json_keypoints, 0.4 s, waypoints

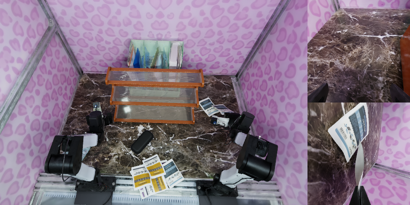R 390 -404 73, 84 5 -54, 54 -1 84, 2. L 372 346 62, 81 25 -53, 24 -97 -9, 90. Camera -97 1 973, 52 2 -85, 4 -100 -1
{"right": {"points": [288.6, -410.2, 137.6, 383.7, -403.8, 63.8, 395.4, -404.1, 82.1]}, "left": {"points": [274.8, 315.5, 124.9, 385.8, 292.3, 57.1, 359.0, 398.8, 66.5]}}

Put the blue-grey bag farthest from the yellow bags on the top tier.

{"right": {"points": [292.2, -414.8, 158.5, 394.4, -409.0, 95.0, 403.5, -408.8, 112.8]}, "left": {"points": [274.9, 315.5, 124.9, 385.8, 292.3, 57.2, 359.1, 398.8, 66.6]}}
